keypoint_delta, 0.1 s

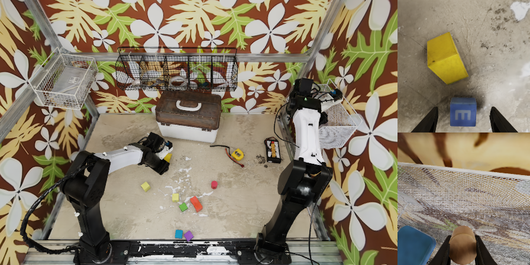R 487 577 526, 84 51 19, 22 -1 -97, 28. L -184 873 476, 19 95 25, 80 -1 -60, 58. Camera 898, 0 78 62, 100 0 0

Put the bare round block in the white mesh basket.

R508510495510495470497496525 L503500506497500505504500499
